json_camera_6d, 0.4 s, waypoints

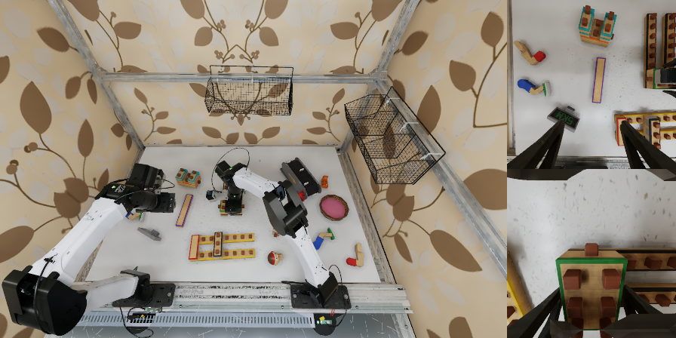R -93 164 936, -14 62 77, -1 -78 62, 80. L -337 131 778, 0 26 97, 100 1 0, 80. Camera 867, 0 -63 -78
{"right": {"position": [-0.093, 0.164, 0.936], "rotation": [-0.990, -0.079, -0.118, -0.011, -0.783, 0.622], "gripper": 0.080}, "left": {"position": [-0.337, 0.131, 0.778], "rotation": [0.007, -0.967, 0.256, 1.000, 0.006, -0.004], "gripper": 0.080}}

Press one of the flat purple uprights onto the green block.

{"right": {"position": [-0.094, 0.162, 0.934], "rotation": [-0.991, -0.077, -0.112, -0.011, -0.778, 0.628], "gripper": 0.080}, "left": {"position": [-0.337, 0.131, 0.778], "rotation": [0.007, -0.967, 0.256, 1.000, 0.006, -0.004], "gripper": 0.079}}
